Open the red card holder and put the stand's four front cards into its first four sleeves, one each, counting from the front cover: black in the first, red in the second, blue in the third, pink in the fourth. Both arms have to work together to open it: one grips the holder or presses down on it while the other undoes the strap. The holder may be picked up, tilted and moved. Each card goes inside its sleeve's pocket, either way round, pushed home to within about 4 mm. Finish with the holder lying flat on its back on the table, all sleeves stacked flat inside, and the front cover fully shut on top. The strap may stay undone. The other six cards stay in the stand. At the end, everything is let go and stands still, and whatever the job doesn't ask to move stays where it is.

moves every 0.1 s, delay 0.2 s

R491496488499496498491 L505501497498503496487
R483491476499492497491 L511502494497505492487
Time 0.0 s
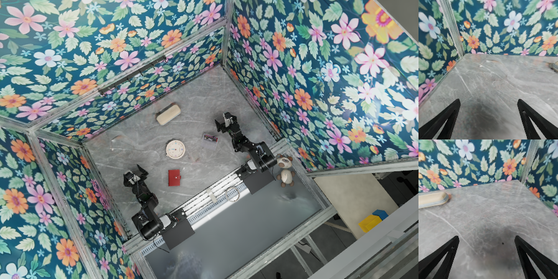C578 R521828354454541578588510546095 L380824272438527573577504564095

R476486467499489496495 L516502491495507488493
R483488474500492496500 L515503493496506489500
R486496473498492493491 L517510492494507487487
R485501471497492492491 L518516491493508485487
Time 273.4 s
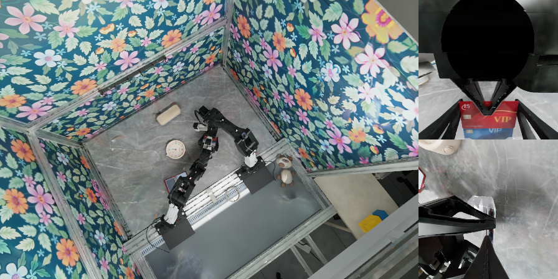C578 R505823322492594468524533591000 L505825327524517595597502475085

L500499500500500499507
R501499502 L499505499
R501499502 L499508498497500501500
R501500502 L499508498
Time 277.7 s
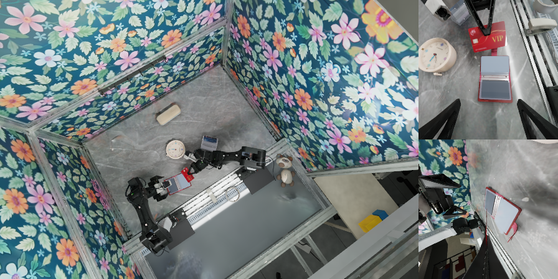C578 R470823263428545447536589527001 L437822249554578532541509409095

R464476482489517522500 L510504488493501494500
R467476484490516521500 L510504488493501494500
R470480487492512518500 L510504488493500494500
R470478497495509517500 L509503490494500495500
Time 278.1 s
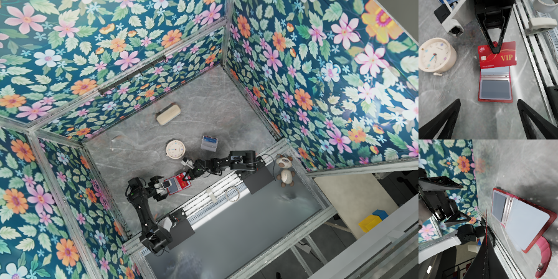C578 R463825254420535452532594516001 L437822249554578532541509409095

R469478501497507516500 L506501493496500496500
R475477500498504514500 L504499497
R479478498499503513500 L502499499
R482481497499502512500
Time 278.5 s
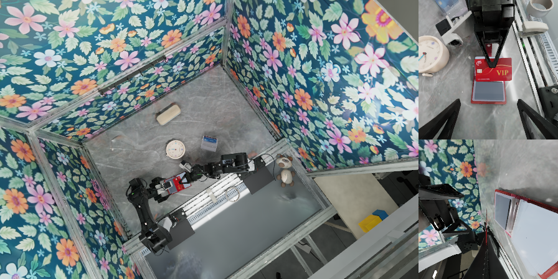C578 R457827251415530456529595509000 L439823246557577528541502409095

R481483496499501512500 L500499502
R482485496500501511500 L500499502
R483484496500501511500 L500499502
R484484495500501511500 L500499502
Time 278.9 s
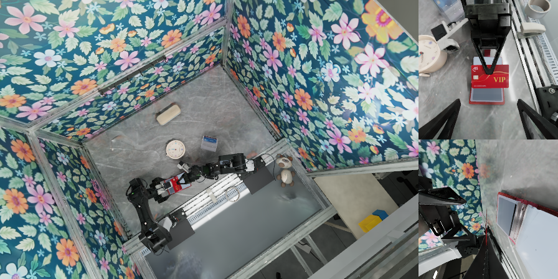C578 R453828250415529457528596509000 L439823246558577527541501409095

R485485496500501511500 L500499502
R487485497499501510500 L500499502
R490484498499501510500 L500499502
R491483499499501510500
